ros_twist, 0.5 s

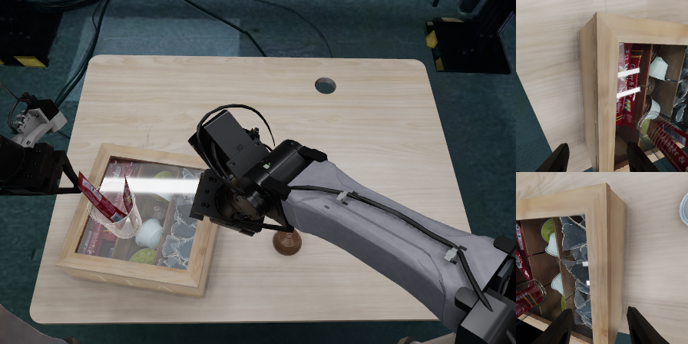R 254 46 124, 22 36 -91, -17 -90 -40, 54. L 294 295 127, 5 -38 -92, -15 -92 37, 55. Camera 2 1 727, 47 -4 -88, -2 -100 3

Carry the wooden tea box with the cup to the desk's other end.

right_twist: {linear: {x: 0.000, y: 0.000, z: -0.001}, angular: {x: 0.00, y: 0.00, z: 0.00}}
right_gripper: {position: 0.053}
left_twist: {linear: {x: 0.001, y: -0.001, z: -0.001}, angular: {x: 0.00, y: -0.01, z: -0.01}}
left_gripper: {position: 0.054}
